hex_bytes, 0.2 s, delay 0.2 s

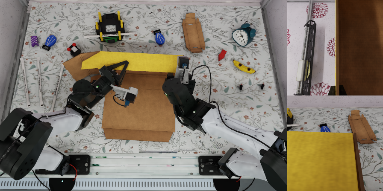R 128 734 335, 1 45 90, 100 2 -1, 40. L -56 687 339, 69 -1 72, 0 100 1, 3. Camera 867, 1 95 31, 100 -1 0

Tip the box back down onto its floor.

8228F37868567C57CC8F67FA8028018017FA804FFF
